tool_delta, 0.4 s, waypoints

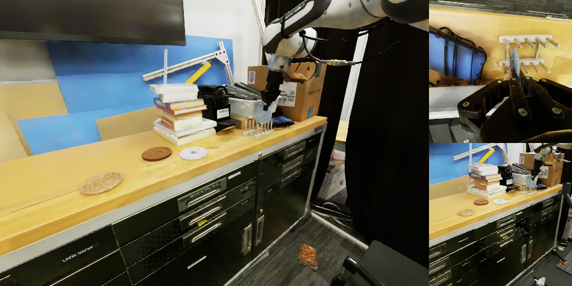R 240 162 806, -19 98 10, -76 -9 -64, 7. Camera 626, -2 38 92, 100 4 0

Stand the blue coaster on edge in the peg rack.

R518501524500503499495
